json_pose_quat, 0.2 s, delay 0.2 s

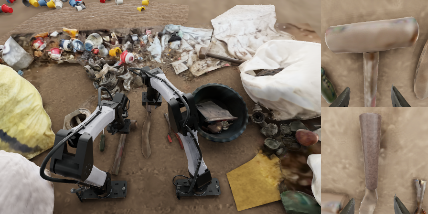R 405 2 72, 0 9 -100, 2 -100 -9, 52. L 257 146 72, 9 -2 -100, -10 -99 1, 55. Camera -145 -21 901, 55 -3 -83, -3 -100 2
{"right": {"position": [0.405, 0.002, 0.072], "rotation": [0.046, -0.999, -0.012, -0.001], "gripper": 0.052}, "left": {"position": [0.257, 0.146, 0.072], "rotation": [0.008, 0.998, -0.052, 0.043], "gripper": 0.055}}

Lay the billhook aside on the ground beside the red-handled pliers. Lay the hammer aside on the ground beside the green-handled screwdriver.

{"right": {"position": [0.406, 0.008, 0.071], "rotation": [0.052, -0.999, -0.013, 0.001], "gripper": 0.050}, "left": {"position": [0.257, 0.146, 0.071], "rotation": [0.004, 0.998, -0.052, 0.043], "gripper": 0.054}}
